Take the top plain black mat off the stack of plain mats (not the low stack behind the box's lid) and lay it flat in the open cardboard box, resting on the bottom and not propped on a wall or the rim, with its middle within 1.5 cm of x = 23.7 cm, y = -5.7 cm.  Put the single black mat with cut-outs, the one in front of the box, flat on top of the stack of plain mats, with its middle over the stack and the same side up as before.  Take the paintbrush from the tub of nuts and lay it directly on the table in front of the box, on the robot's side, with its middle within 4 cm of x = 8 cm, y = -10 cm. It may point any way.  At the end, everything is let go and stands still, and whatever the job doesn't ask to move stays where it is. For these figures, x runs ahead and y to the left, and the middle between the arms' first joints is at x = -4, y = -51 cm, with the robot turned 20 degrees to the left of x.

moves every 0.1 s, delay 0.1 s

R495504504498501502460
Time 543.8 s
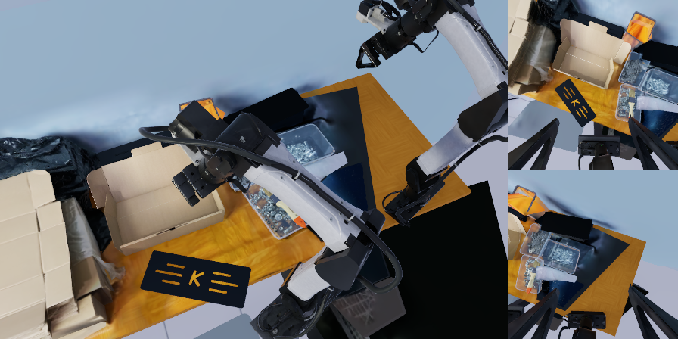C556 R577671455466587535574501568092 L476672362470589535574498567092

R490509509496501504460
R481517517493502509467
R474522521490502513485
R476521517489503513493
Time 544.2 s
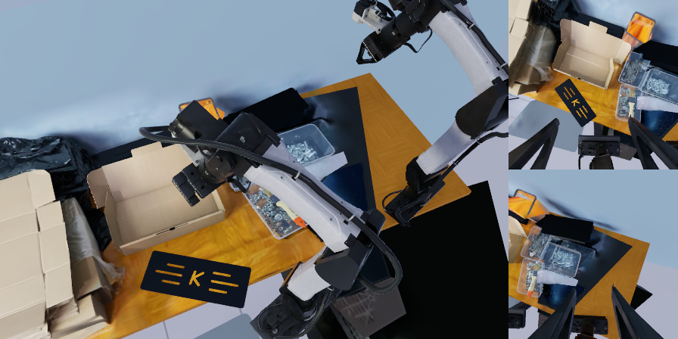C556 R575673458464587534574504567046 L476672362470589535574498567092

R475522516488503514500
R474522517487503516500
R475522516487503516500
R476525515485503516500
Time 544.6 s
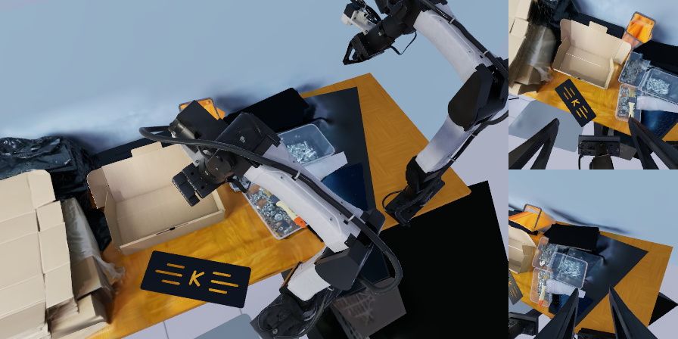C556 R567683466454585526575522562039 L476672362470589535574498567092

R475526515485503518500
R479522513486503516500
R480524511485503517500
R480525512484503518500
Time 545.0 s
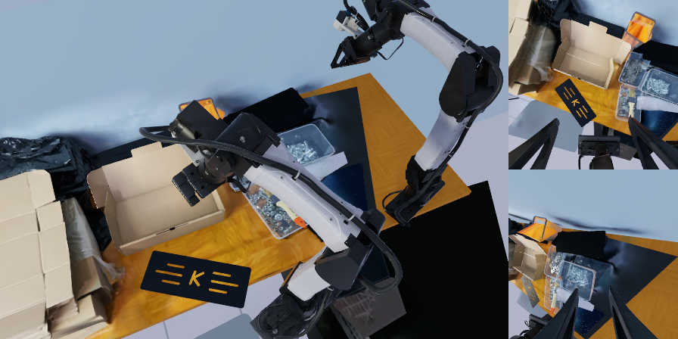C556 R561693473443580518573540555039 L476672362470589535574498567092

R484520508486502515500
R484524507484502517500
R484525509484502519500
R488519506486502515500
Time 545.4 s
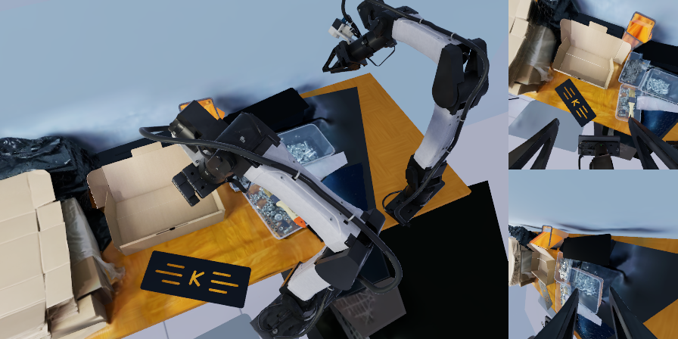C556 R558701477434574511569554548039 L476672362470589535574498567092

R490522502483502516500
R489521504484502519500
R492528504481502521500
R494533500478502522500
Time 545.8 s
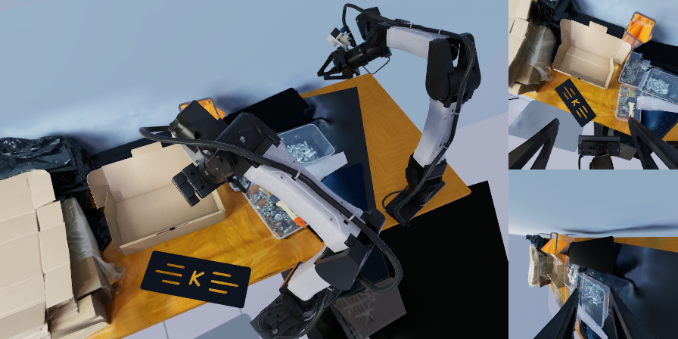C556 R555711481422563504560571536039 L476672362470589535574498567092

R496527496478501522500
R498520494480501521500
R498512494484500518500
R499507493486500516500
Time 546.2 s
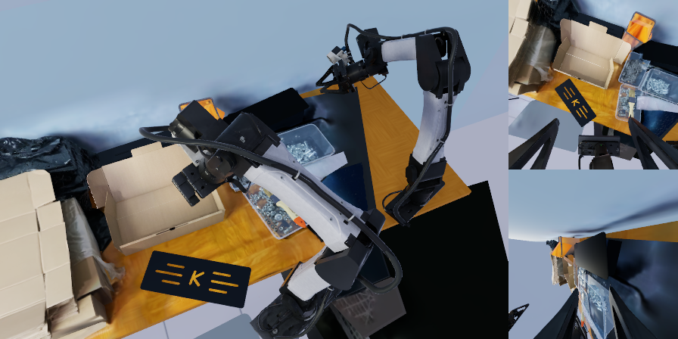C556 R555722482413550498548585521039 L476672362470589535574498567092

R500505494488499514500
R501504494489499512500
R501504495491499511500
R501503496493499510500
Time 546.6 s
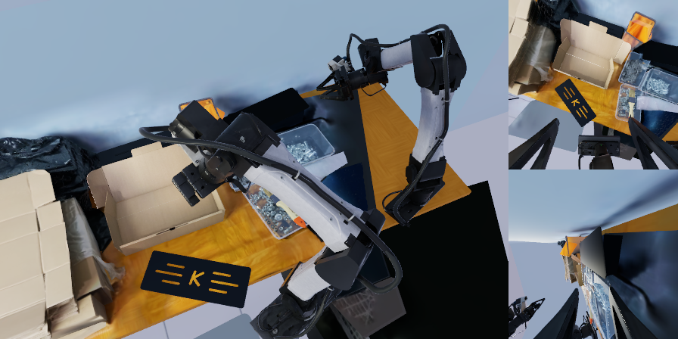C556 R555727480408538493537592509039 L476672362470589535574498567092

R500501497495499508500
R501501497495500508500
R502502497495500508500
R503503496493500508500
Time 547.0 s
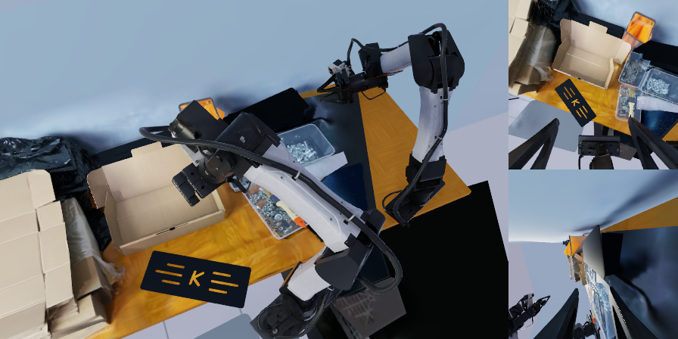C556 R555728480406532492532595505039 L476672362470589535574498567092

R502501496494499506500
R500498498496499505500
R500496499498499504500
R500497499498499504500
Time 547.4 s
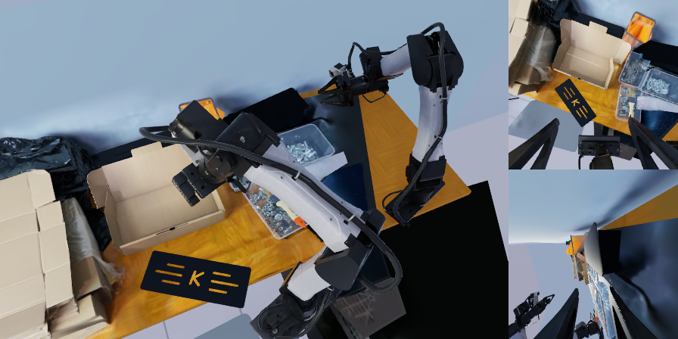C556 R556730479405529491529596501039 L476672362470589535574498567092

R500497499499499503500
R500498500
hold
hold
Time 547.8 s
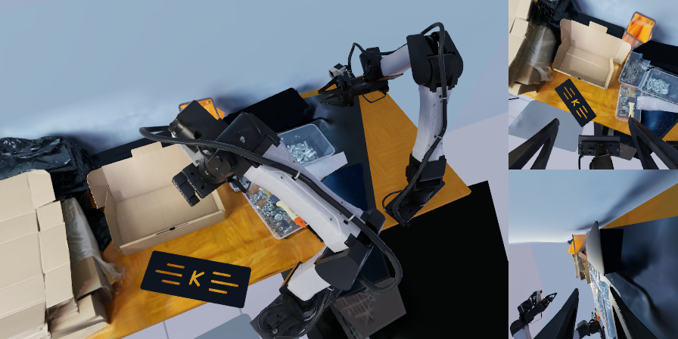C556 R556729479404527490527596500039 L476672362470589535574498567092

hold
hold
hold
hold
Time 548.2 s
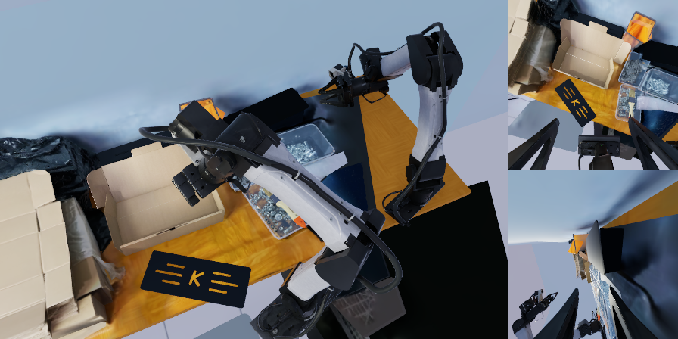C556 R556729478404526490526596499039 L476672362470589535574498567092

R498502501
R495506501
R490513499
R487519496
R489518491494500498500
R486517488492500498500
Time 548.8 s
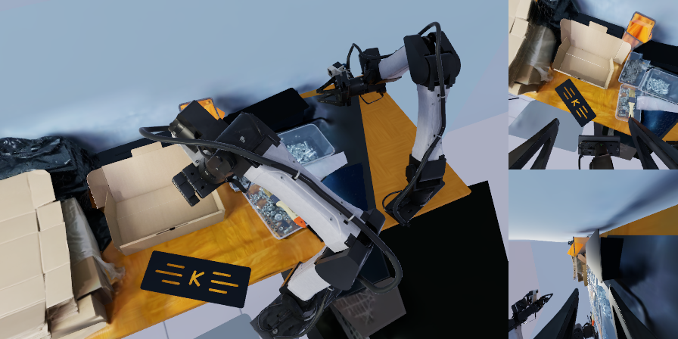C556 R555730481403525493524597507039 L476672362470589535574498567092

R485514490495501498500
R485513490494501497500
R487513489492501496500
R488511492494501496500
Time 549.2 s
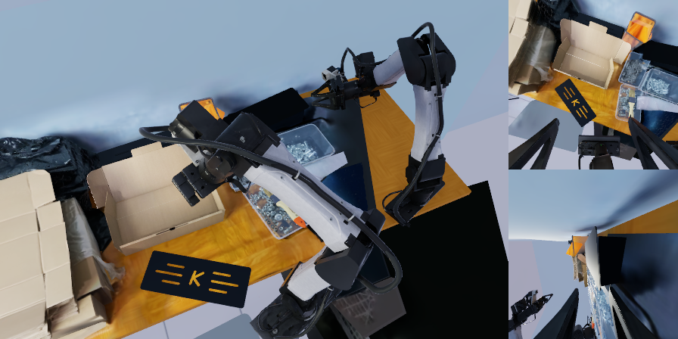C556 R550733479403523491523597505039 L476672362470589535574498567092

R489509494496501496500
R489509494496502496500
R492509494497502497500
R493510494496502497500
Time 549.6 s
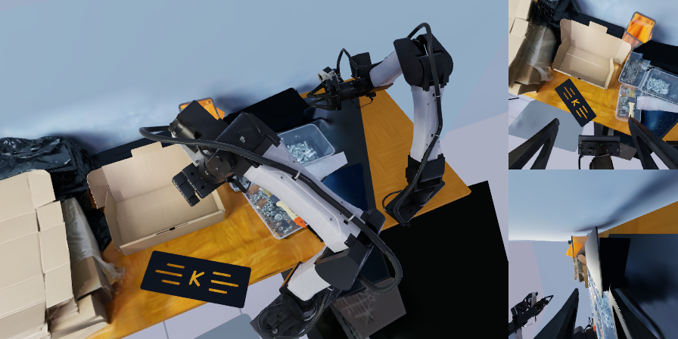C556 R547733479403524491523597504039 L476672362470589535574498567092

R493510493495502496500
R493509494496501496500
R495508494497501497500
R497508495498501497500
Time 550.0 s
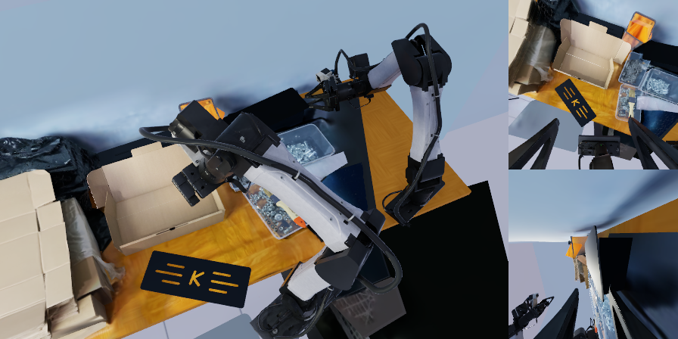C556 R546734479403524490524597502039 L476672362470589535574498567092

R497508496498501497500
R497508496498501497500
R497508496499501497500
R498507496499501498500
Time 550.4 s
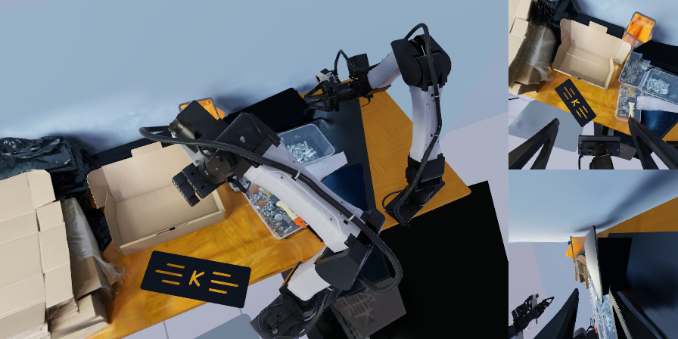C556 R545734478404524490524597501039 L476672362470589535574498567092

R499504498
R500502499
hold
hold
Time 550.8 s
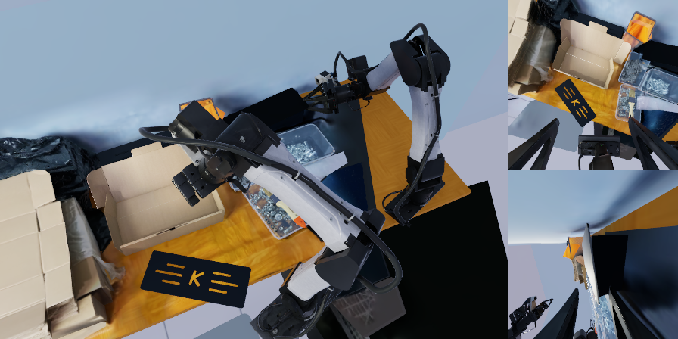C556 R545736478404526491526597500039 L476672362470589535574498567092

hold
hold
R500499500500500500461
R500498500500500500461
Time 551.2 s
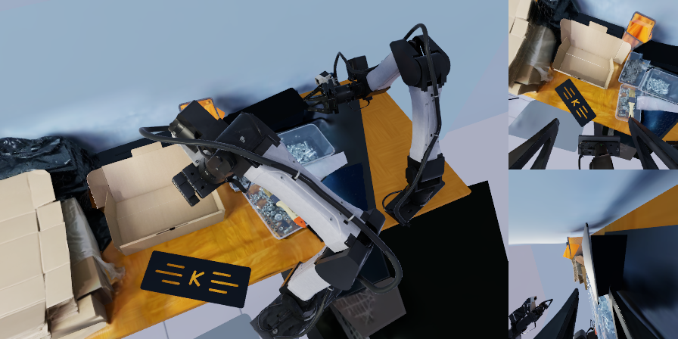C556 R545736477404526491526597500039 L476672362470589535574498567092

R500496500500500500485
R500494500
R501486499
R502477498
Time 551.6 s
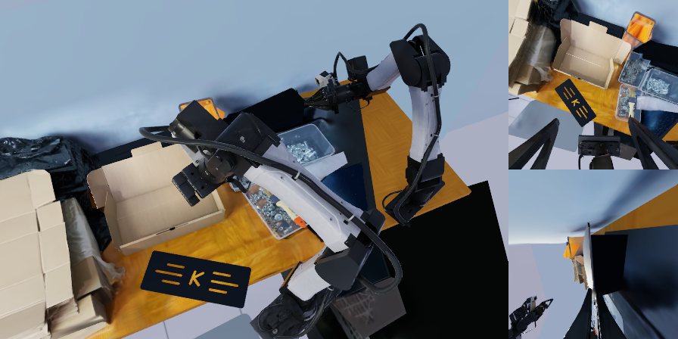C556 R545736477404526491526597500004 L476672362470589535574498567092

R505461497
R506449497503500501497
R508438495506500501497
R510432493508501502497
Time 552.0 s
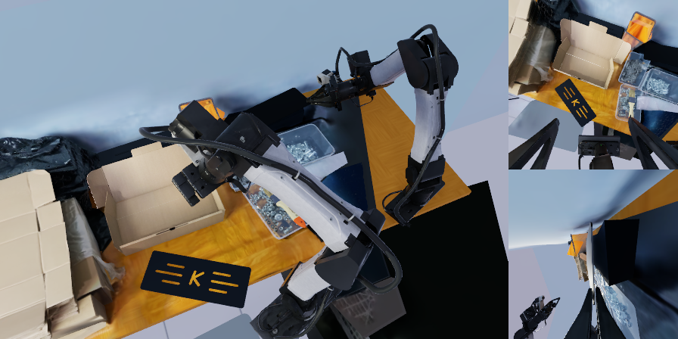C556 R546730475404527489528596493003 L476672362470589535574498567092

R510433484511502501498
R510438475511503500498
R511453466507503498498
R510467463504504497498
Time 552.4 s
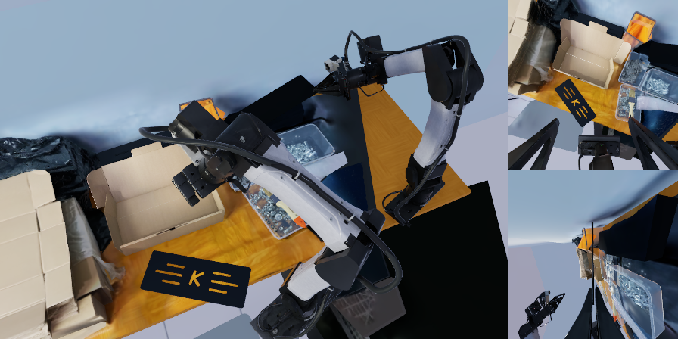C556 R549710467405529492529596498002 L476672362470589535574498567092

R508475461502504496498
R505483474501503497498
R504483475501504497498
R503486469501505497498
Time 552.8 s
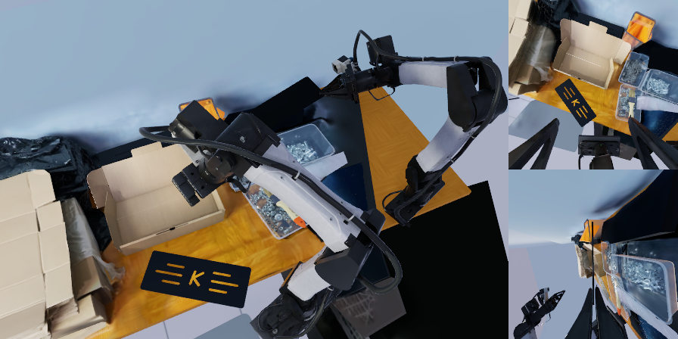C556 R551703456406533495533594499002 L476672362470589535574498567092

R503484463501505496498
R496484463501505497498
R490489465501505497498
R490494473500505498498
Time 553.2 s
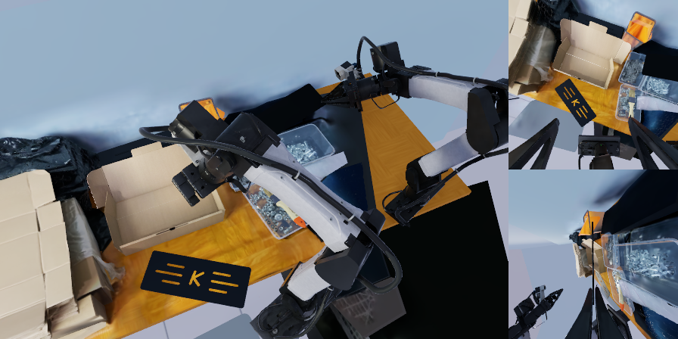C556 R549700443407537497537593500002 L476672362470589535574498567092

R485495479501506499498
R478496481501506500498
R475498479501505501498
R474499481500506501498
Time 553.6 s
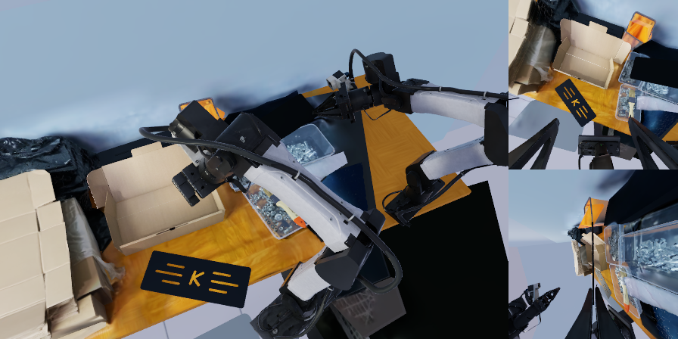C556 R542699432407537497537593503002 L476672362470589535574498567092

R473498482500507501498
R471498482501508501498
R480499492500508500498
R480503493500508500498
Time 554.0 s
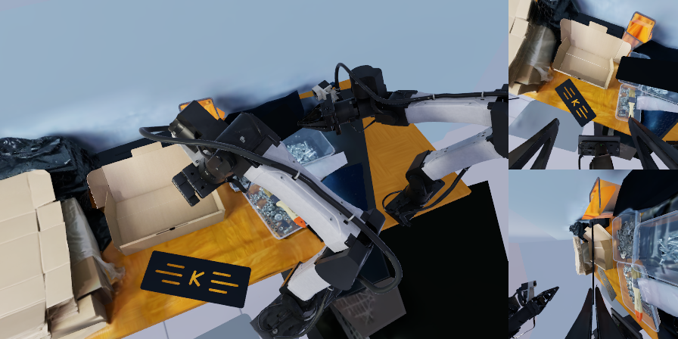C556 R532699422406535497535594505002 L476672362470589535574498567092

R476501491501508501498
R470500483501506502498
R479500491501507501498
R478497493501507502498
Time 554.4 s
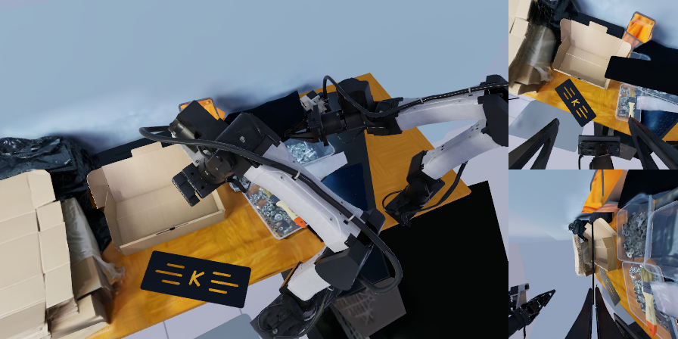C556 R523702415406535498535594505002 L476672362470589535574498567092

R473492490502507503498
R467492484503505503498
R472486492503506504498
R469478493503506507498
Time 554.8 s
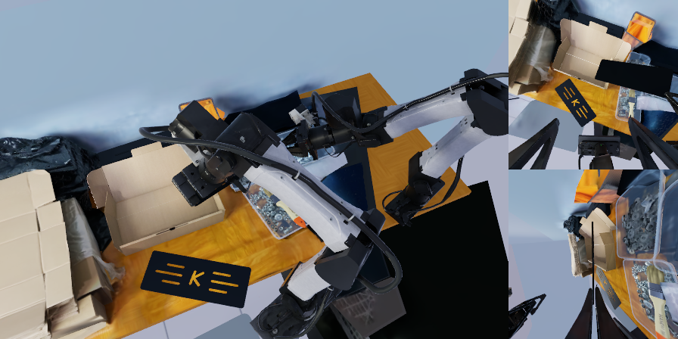C556 R516707408407538499538592506002 L476672362470589535574498567092

R466477490503506508498
R461479484503505507498
R470481490503505506498
R469481491503506507498
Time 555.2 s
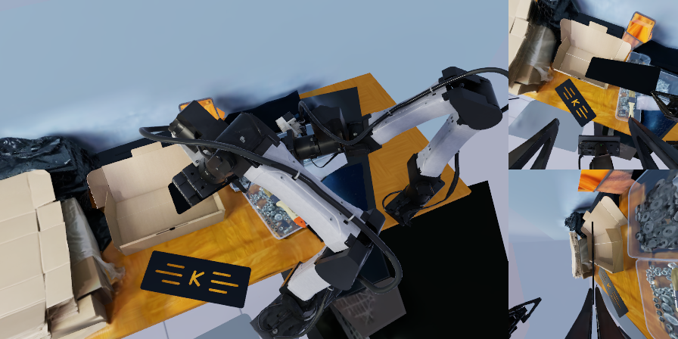C556 R506707401407536500536593508002 L476672362470589535574498567092

R465480489503506507498
R460482483502505507498
R471481491502505506498
R470484493501505506498
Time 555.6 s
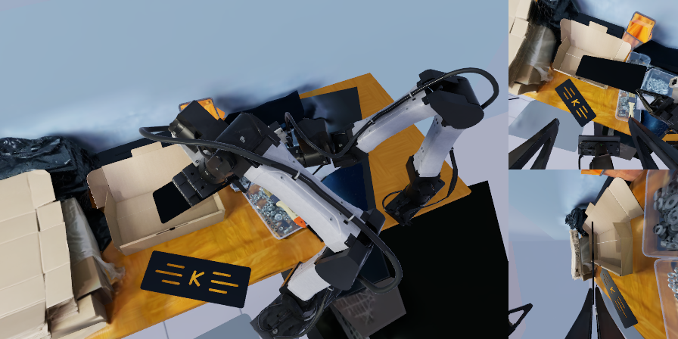C556 R497708394406535502535593510002 L476672362470589535574498567092

R465485491501505507498
R465487489501504507498
R468492491501503505498
R469491495501504505498
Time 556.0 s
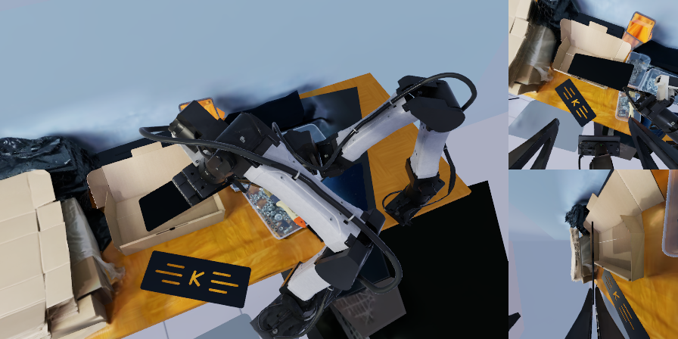C556 R488711389406533503534594511002 L476672362470589535574498567092

R469490496500504506498
R477487498500503506498
R480487499500503505498
R481485500500503505498
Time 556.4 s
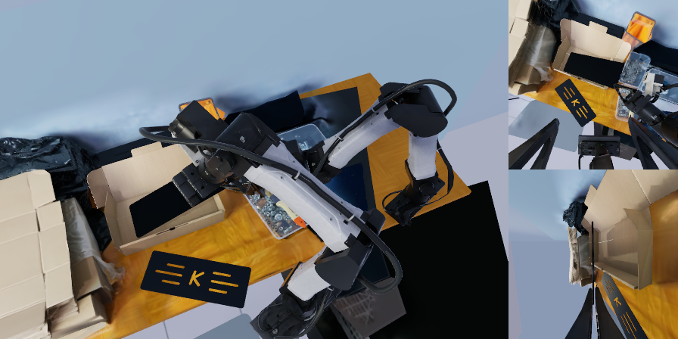C556 R482714386406533504534593511002 L476672362470589535574498567092

R480485499500503506498
R483486499500503506498
R484486500500502505498
R486484501500502505498
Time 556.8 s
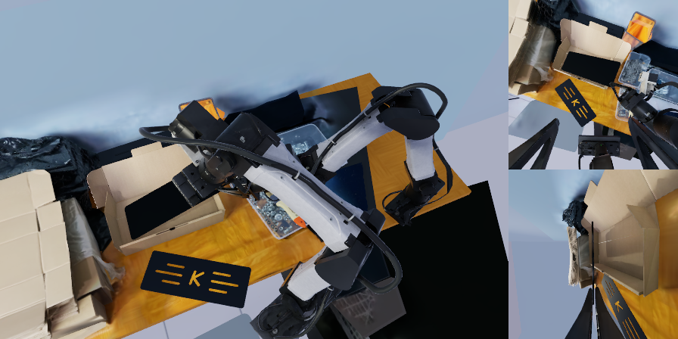C556 R479716385406533504533594511002 L476672362470589535574498567092

R485483501500502505498
R485484500500502505498
R484486500500502505498
R487485501500502505498
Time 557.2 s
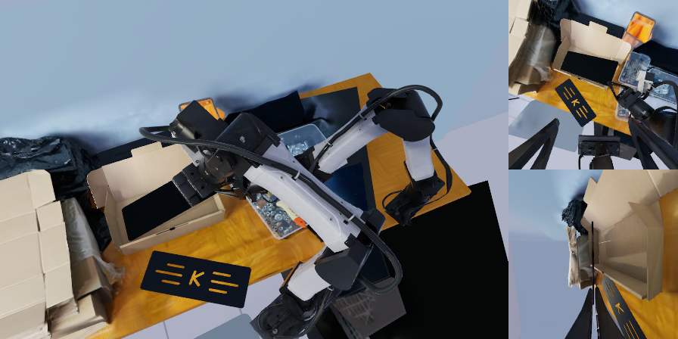C556 R477717385406533504533594511002 L476672362470589535574498567092

R489483502500503505498
R490480502500503505498
R490480502500502505498
R491481503500502505498
